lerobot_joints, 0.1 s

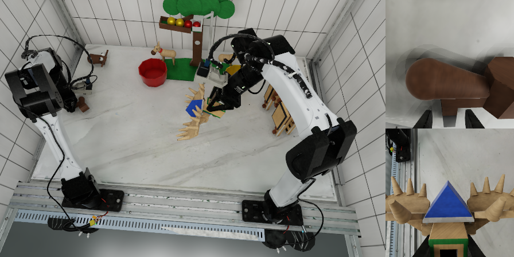R joints 26 97 102 -85 -38 -53, 254 -71 269, -14 62 -77, 97 -6 -23, 31. L joints 27 137 110 -71 -6 74, 368 512 16, -19 4 -98, -73 -67 12, 36. Camera -147 -41 847, 48 3 -88, 7 -100 1
{"right_j1.pos": 25.6, "right_j2.pos": 97.0, "right_j3.pos": 102.4, "right_j4.pos": -84.9, "right_j5.pos": -37.8, "right_j6.pos": -53.1, "right_grip.pos": 34, "left_j1.pos": 27.3, "left_j2.pos": 136.6, "left_j3.pos": 109.8, "left_j4.pos": -71.4, "left_j5.pos": -6.4, "left_j6.pos": 74.5, "left_grip.pos": 39}

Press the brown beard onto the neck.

{"right_j1.pos": 25.6, "right_j2.pos": 97.0, "right_j3.pos": 102.4, "right_j4.pos": -84.9, "right_j5.pos": -37.8, "right_j6.pos": -53.1, "right_grip.pos": 0, "left_j1.pos": 27.1, "left_j2.pos": 136.4, "left_j3.pos": 109.7, "left_j4.pos": -71.5, "left_j5.pos": -6.3, "left_j6.pos": 74.3, "left_grip.pos": 0}
